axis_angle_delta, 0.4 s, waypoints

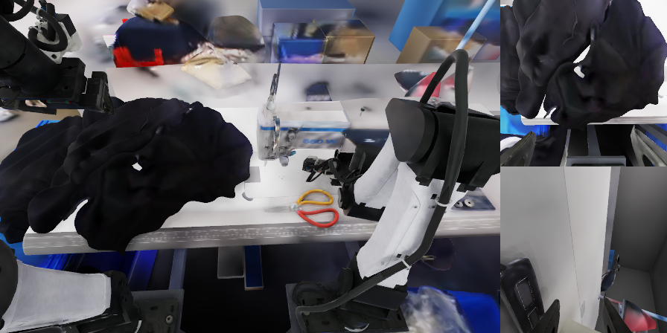R 390 -306 42, 92 -13 -38, 38 -4 92, 38. L 278 262 310, 45 1 -89, -1 -100 -1, 92. Camera -80 -9 565, 64 -5 -76, -5 -100 2

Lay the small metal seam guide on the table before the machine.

right position: 1.8 0.6 -0.2; rotation: 0.29 -0.95 -0.10 1.3; gripper: 3.9
left position: 0.0 0.0 0.0
